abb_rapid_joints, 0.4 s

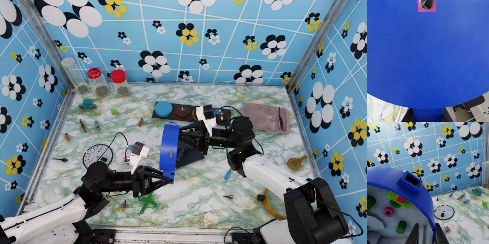R joints 25 83 43 48 -62 21, 272 -16 284, 6 100 6, 97 -4 -24, 18. L joints -41 58 16 47 45 -54, 143 22 236, 7 -100 6, -64 1 77, 26. Camera -93 -31 884, 56 1 -83, 2 -100 1
T_ROB_R: MoveAbsJ [25.2,82.9,42.7,48.0,-61.9,20.6], vmax, fine, tool0;
T_ROB_R: g_MoveTo 18.3;
T_ROB_L: MoveAbsJ [-41.4,57.6,15.6,47.5,44.7,-53.6], vmax, fine, tool0;
T_ROB_L: g_MoveTo 26.0;

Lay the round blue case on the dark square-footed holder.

T_ROB_R: MoveAbsJ [26.4,85.0,43.6,48.0,-59.7,19.8], vmax, fine, tool0;
T_ROB_R: g_MoveTo 17.4;
T_ROB_L: MoveAbsJ [-41.4,57.6,15.6,47.5,44.8,-53.6], vmax, fine, tool0;
T_ROB_L: g_MoveTo 0.0;
